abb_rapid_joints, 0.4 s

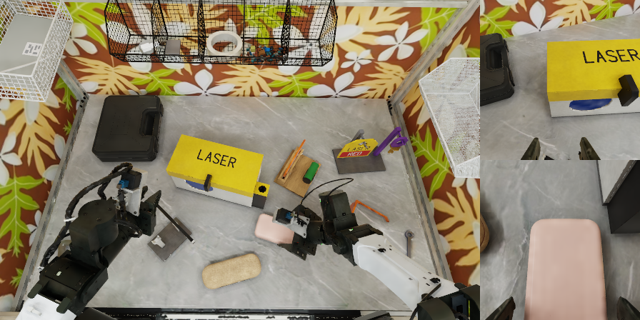R joints 15 85 33 -13 -34 -49, 251 -138 41, 20 63 -75, 95 -30 0, 83. L joints -21 51 36 -14 -3 -1, 297 199 208, 83 -27 -49, -31 -95 0, 32. Camera 66 -2 834, 46 -1 -89, 1 -100 1
T_ROB_R: MoveAbsJ [15.0,84.5,32.8,-12.8,-33.7,-49.2], vmax, fine, tool0;
T_ROB_R: g_MoveTo 82.5;
T_ROB_L: MoveAbsJ [-20.9,50.6,35.6,-14.3,-2.6,-1.0], vmax, fine, tool0;
T_ROB_L: g_MoveTo 32.2;

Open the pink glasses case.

T_ROB_R: g_MoveTo 71.4;
